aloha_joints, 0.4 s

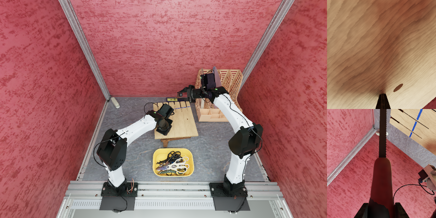R joints 17 112 113 -40 -45 105, 451 -35 315, 31 84 -45, -77 -6 -64, 29. L joints -38 102 81 -45 4 -96, 323 28 134, 27 -32 -91, 77 -49 40, 0. Camera -121 62 885, 63 0 -77, 0 -100 0
[-0.672, 1.778, 1.421, -0.786, 0.076, -1.674, 0.00, 0.304, 1.954, 1.973, -0.703, -0.792, 1.830, 0.32]

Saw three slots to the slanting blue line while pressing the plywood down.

[-0.671, 1.796, 1.410, -0.788, 0.078, -1.677, 0.00, 0.307, 2.043, 2.262, -1.048, -0.826, 1.859, 0.00]
